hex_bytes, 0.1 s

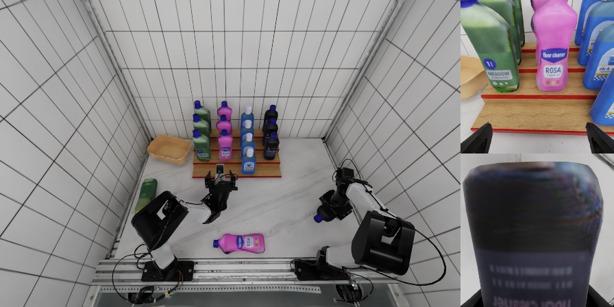R 457 815 350, 14 99 6, 51 -2 -86, 70. L -51 747 502, -6 20 98, 100 2 6, 91. Camera 889, 0 76 64, 100 1 0

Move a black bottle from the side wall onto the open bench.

77D8578147D47FF8E468B7DA74E8057FF788805000
